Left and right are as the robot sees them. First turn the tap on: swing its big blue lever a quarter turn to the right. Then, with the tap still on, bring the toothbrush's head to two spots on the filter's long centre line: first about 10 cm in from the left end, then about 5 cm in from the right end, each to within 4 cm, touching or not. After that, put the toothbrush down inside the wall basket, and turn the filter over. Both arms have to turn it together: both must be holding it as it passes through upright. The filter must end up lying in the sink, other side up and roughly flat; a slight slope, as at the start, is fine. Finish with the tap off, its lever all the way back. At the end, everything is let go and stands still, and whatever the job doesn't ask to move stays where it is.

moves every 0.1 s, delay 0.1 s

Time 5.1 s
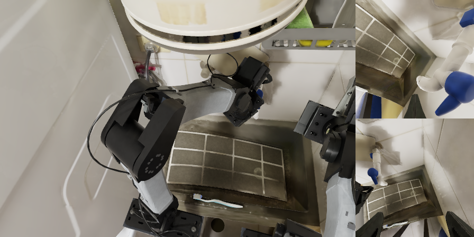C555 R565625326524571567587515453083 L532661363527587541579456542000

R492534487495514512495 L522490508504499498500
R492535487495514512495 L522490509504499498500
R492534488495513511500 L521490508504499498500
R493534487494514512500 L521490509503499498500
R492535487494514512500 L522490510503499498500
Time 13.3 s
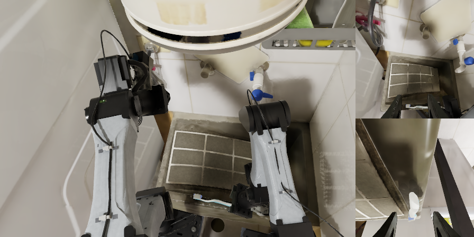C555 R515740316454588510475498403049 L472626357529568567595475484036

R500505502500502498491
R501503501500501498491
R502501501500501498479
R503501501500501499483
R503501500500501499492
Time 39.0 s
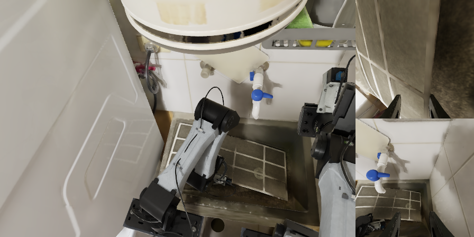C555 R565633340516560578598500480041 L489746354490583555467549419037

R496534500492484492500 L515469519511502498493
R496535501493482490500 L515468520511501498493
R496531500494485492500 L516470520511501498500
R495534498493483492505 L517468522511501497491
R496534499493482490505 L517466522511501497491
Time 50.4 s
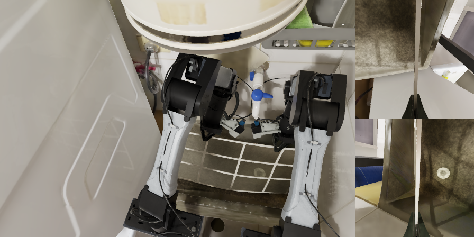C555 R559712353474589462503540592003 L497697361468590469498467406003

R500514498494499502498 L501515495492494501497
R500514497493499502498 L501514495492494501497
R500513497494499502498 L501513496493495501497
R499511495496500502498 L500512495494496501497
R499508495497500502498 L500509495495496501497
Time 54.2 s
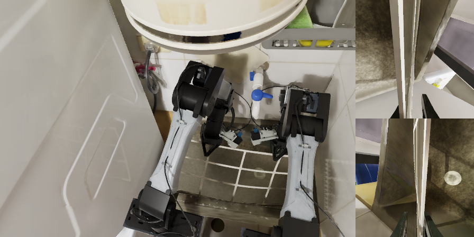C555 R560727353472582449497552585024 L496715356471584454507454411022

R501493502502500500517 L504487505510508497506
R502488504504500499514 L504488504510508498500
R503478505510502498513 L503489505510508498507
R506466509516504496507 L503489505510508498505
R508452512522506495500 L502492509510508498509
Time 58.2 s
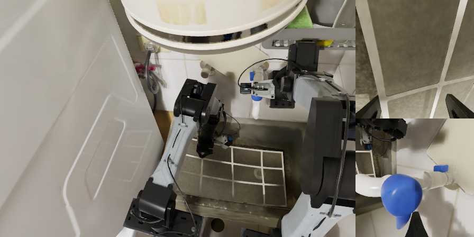C555 R550656378490578562512439578000 L491751381474596487492484402086

R494498508502503499500 L506462504506505500500
R497497505502502499500 L505461504505505500500
R497497504 L503463501506505500500
R497497504 L502468499508506499500
R497497504 L501467498508506500500
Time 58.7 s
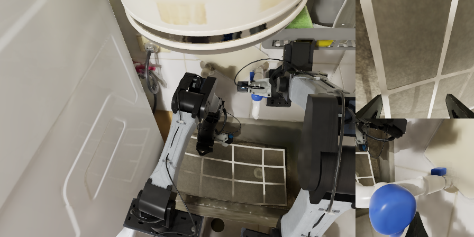C555 R549656380491577563513438577000 L492744380476597492491490401086

R498497502 L500470497506506500500
R500498501 L499474498506506501500
L499478499505505501500
L499480499504505502500
L498480499504505502500
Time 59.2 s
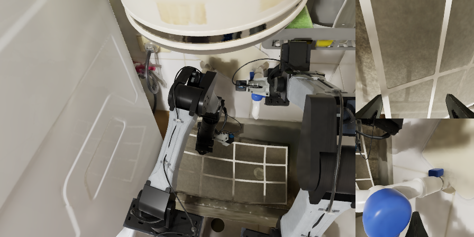C555 R549656381493576564513437577000 L493737378479598499488497401086

L497480498505505502500
L497479498505505502500
L497481498504505502500
L497484499503504503500
L497487500502504503500
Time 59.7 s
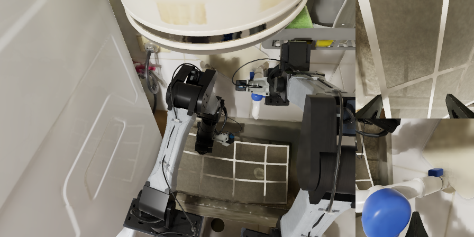C555 R549656381493576564513437576000 L493734377480598503486501401086

L497488501502504503500
L497489501502504503500
L497489501502503503500
L498491502502503503500
L499493502502502502500
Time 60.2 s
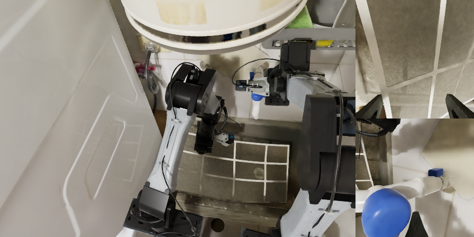C555 R549656381493576564513437576000 L492733377479598505484501401086

L500496502
L501497502
L503498503
L504498504
L504498504
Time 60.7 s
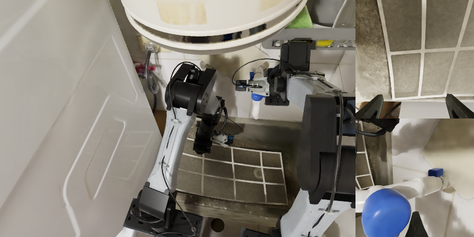C555 R549656381493576564513437577000 L491732376476597505483501401086

L504498504
L503499503
L503499502
L502500502
L502499502
L502500502
L502500501
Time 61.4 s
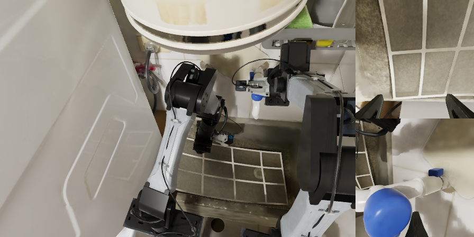C555 R549656381493576564513437576000 L491731377477597506483502402086

L502500501
L502500502
L502500502
L501500502
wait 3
R500500498499500500500 L498494498501500499500
R500501496 L495489495502501499500
R500502492498500500500 L489477488505501497500
R500504488496500500500 L483471480505502497500
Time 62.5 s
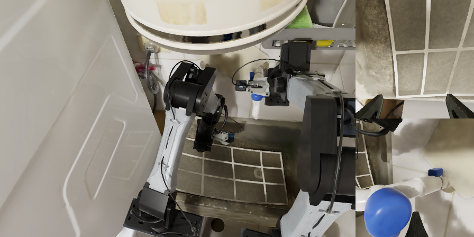C555 R549656380493576564513437576000 L492728378479597510482506402086

R500503489496500500500 L484476479503502498500
R500504488496501500500 L481476480503501498500
R501506486495501500500 L479475478504501497500
R501508486494501500500 L479476477503501498500
R501510484492501500500 L480474479504502497500
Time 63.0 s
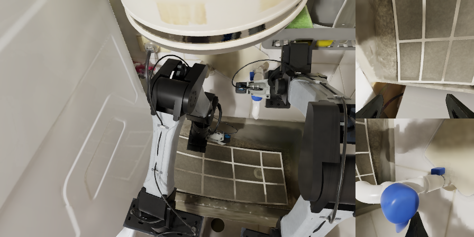C555 R548654377493577563513438577000 L488715372485597520480517404086

R501512482490501500500 L480473477505502497500
R501512482490501500500 L480477476504502498500
R500513481489501501500 L480476477504502498500
R499513482488501501500 L480475476504502497500
R499513483488501500500 L480478477503501497500
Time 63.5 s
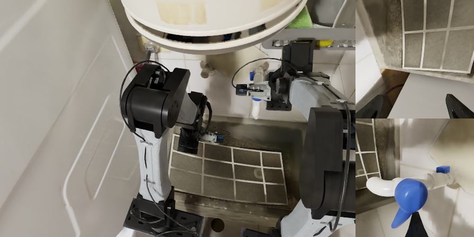C555 R548654373493580559513442580000 L482701367491595531478528407086

R497512485487501500500 L482476478504502497505
R493509487488500501500 L482476476504502497505
R492505493491500501500 L484483477502502497500
R489503498492500501500 L487490479500502498500
R487502499491501501500 L489497479498502499500
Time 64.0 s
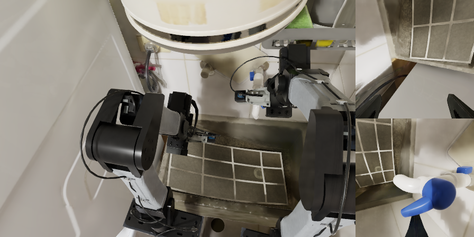C555 R546657366493588547513454588000 L477687362497590542478541411090

R484502501491501501500 L491503480497501500500
R483504503492502502500 L493507485496500500500
R486504504493502502500 L494512486495500500500
R488505504494502502500 L494512486494499500500
R488504505496500503500 L494512486495499501500
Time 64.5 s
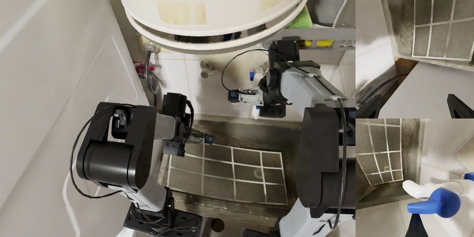C555 R543656364495592539514462591000 L476684361499589545476543413090

R489505505497499503500 L494512487495499501500
R493503503497499504500 L495510490496499501500
R498501502497498504500 L497506494497499500500
R508497499497498504514 L498505496
R518492497498499504505 L499505496
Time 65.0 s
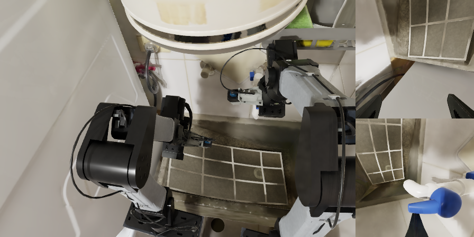C555 R543656363496593537515464592002 L474686358498591542477541412090

R524486492501500504506 L500504497
R528480489505502502500 L500503498
R524473480509503502523
R519476470509504502519
R517482466508505502528
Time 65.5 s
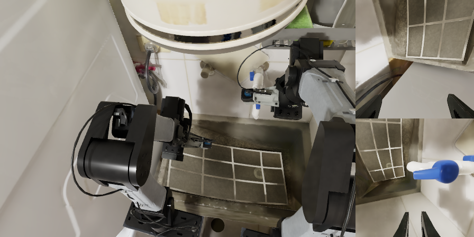C555 R551650357494591541518460590022 L474687358498591541477539411090

R515485470507506502520
R512490477505505502509
R510492481504504503517
R509496483503503503517
R508497484502503502509
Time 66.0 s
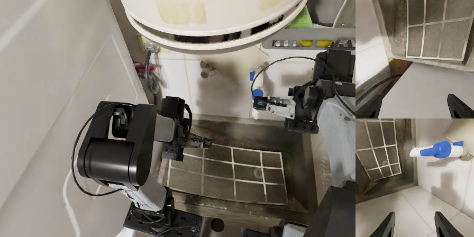C555 R555643346496585552524450583058 L474687357498591541477539411090

R506498487501502502500
R505499489500502502500
R505501490499502503500
R505502490499502503507
R505502490499502502507
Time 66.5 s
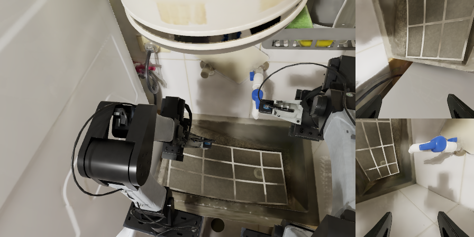C555 R557640342497583556527447580064 L474687357498591541477539411090

R505501489499502502500
R504502490499502502500
R504503493499502502500
R503505495498501502500
R503506496497501502500
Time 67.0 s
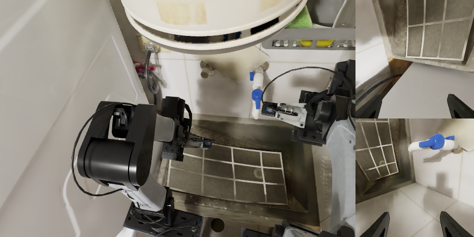C555 R558638340497581558528445579069 L474687357498591541477539411090

R503506497497501502500
R503506497497501502500
R502505498498501502500
R501504499
R500504499
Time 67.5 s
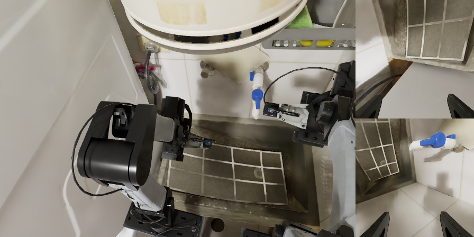C555 R558639339497582558529446579069 L474687357498591541477539411090

R500503500
R500502500
hold
hold
hold
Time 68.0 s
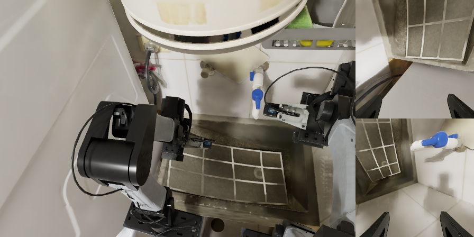C555 R558640339496582557530447579069 L474687357498591541477539411090

hold
hold
hold
hold
hold
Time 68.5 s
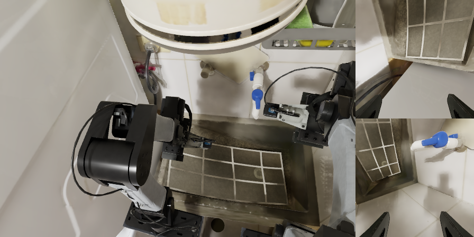C555 R558640339496582557530447579069 L474687357498591541477539411090

hold
hold
hold
hold
hold
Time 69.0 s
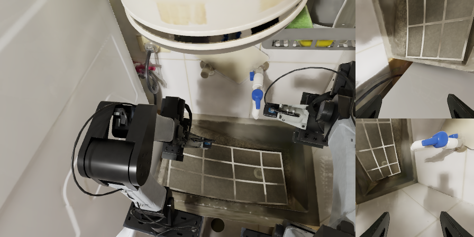C555 R558640339496582557530447579069 L474687357498591541477539411090

done
